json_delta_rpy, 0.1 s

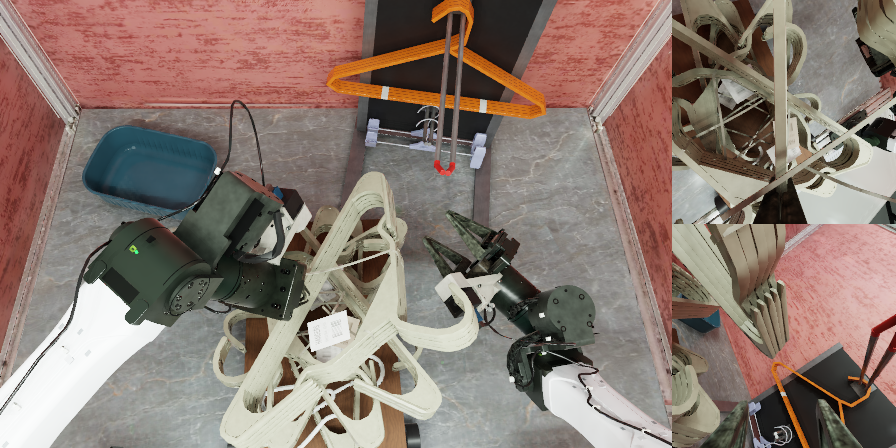R 325 -147 260, 67 72 16, 31 -48 82, 50. L 226 47 285, 13 -51 -85, -36 -82 44, 5. Camera 10 7 913, 45 -1 -89, -1 -100 1

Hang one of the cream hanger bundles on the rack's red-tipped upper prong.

{"right": {"position": {"x": -4.6, "y": 3.6, "z": 3.6}, "rotation": {"roll": -1.2, "pitch": -1.7, "yaw": 1.9}, "grip": 0.54}, "left": {"position": {"x": -2.3, "y": -3.3, "z": 0.2}, "rotation": {"roll": -3.2, "pitch": 2.5, "yaw": 0.4}, "grip": 0.00}}
